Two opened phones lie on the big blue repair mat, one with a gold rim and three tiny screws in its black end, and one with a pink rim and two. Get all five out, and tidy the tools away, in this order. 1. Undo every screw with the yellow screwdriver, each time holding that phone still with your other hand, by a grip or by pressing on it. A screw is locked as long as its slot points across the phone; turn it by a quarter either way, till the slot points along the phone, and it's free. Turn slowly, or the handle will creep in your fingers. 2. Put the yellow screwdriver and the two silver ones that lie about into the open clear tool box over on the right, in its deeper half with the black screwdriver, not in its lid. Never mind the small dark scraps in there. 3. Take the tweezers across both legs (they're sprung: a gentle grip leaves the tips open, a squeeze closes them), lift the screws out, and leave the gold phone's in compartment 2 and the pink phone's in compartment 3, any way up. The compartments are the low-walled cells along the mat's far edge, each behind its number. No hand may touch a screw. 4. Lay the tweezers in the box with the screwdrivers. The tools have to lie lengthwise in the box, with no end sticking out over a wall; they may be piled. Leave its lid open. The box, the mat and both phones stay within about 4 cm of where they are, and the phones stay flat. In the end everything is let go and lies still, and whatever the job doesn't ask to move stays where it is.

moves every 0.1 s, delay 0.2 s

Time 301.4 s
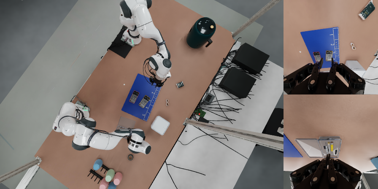C583 R461837188444581517469499405003e402723210 L529800307484595474585500448035e490694425

hold
hold
hold
hold
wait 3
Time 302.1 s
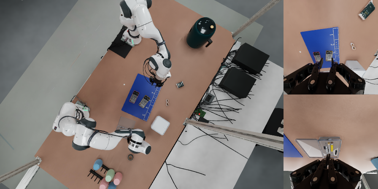C583 R461837187444581518469500405003e402724209 L529800307484595474585500448035e490694425

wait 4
R500504500
R500509500
R500516500
R500524500
R501530500
R502533499
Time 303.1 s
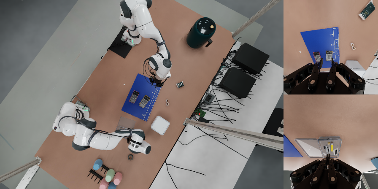C583 R461839188443580518469500405003e403725209 L529800307484595474585500448035e490694425

R503530499
R503526499
R504518498
R505513498
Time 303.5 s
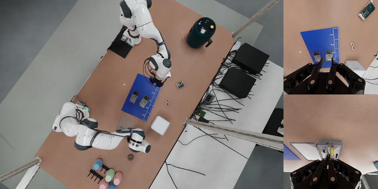C583 R460845188443580518469500405003e404727208 L529800307484595474585500448035e490694425

R505509498
R505508498
R505508498
R505508498
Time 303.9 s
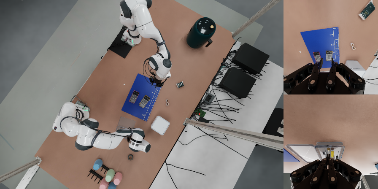C583 R460848188443580518469500405003e405728208 L529800307484595474585500448035e490694425

R505508498
R505508498
R504507498
R502505499
R501502499
hold
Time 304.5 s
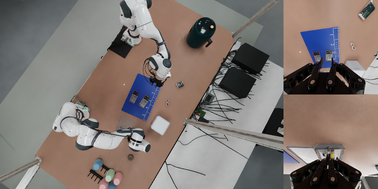C583 R461849188444581518469500405003e405729208 L529800307484595474585500448035e490694425

hold
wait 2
R500500499500500500523
R500500500500500500523
R500500500500500500523
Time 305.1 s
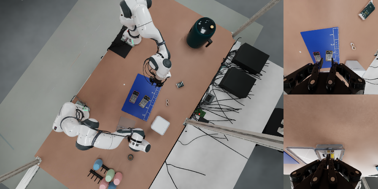C583 R461850188444581518469500405003e405729208 L529800307484595474585500448035e490694425

R500500500500500500511
R499500500
R499500500
hold
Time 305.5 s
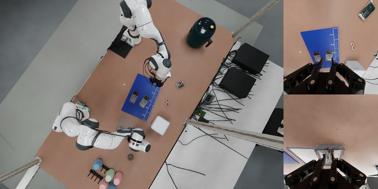C583 R461850188444581518469500405026e405729208 L529800307484595474585500448035e490694425

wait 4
R499498500
R499495500
R500490500
R500484500
R499475500
R498466501
R496454502
R495446503
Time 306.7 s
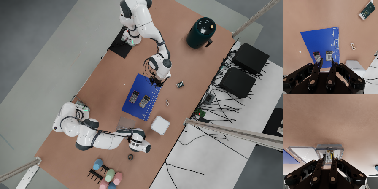C583 R462848187445581518469500405026e405728208 L529800307484595474585500448035e490694425

R495438503
R495433504
R495438504
R495446505
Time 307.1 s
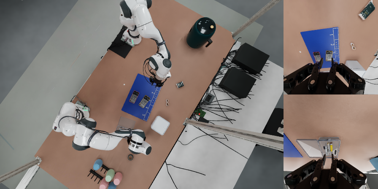C583 R462834186444581517469499405026e402723209 L529800307484595474585500448035e490694425

R496460506
R496471506
R496482506
R496489507
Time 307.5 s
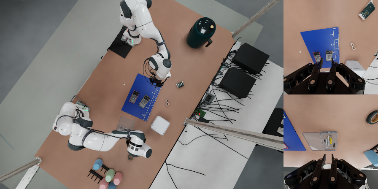C583 R462818186445582516469498405026e398718211 L529800307484595474585500448035e490694425

R496492507
R496493507
R497493507
R497493507
R498493506
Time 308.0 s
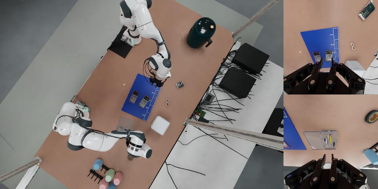C583 R462817186445582516469498405026e398717211 L529800307484595474585500448035e490694425

R498494506
R499494506
R499495505
R499495505
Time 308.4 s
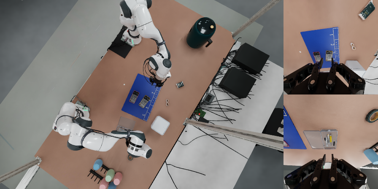C583 R461817186444581517470499405026e398717211 L529800307484595474585500448035e490694425

R499496505
R499496505
R499496505
R499496504
R499496504
R500496504
R500497504
R500497504
R500497504
R500497504
R500497504
R500498504
R500499503
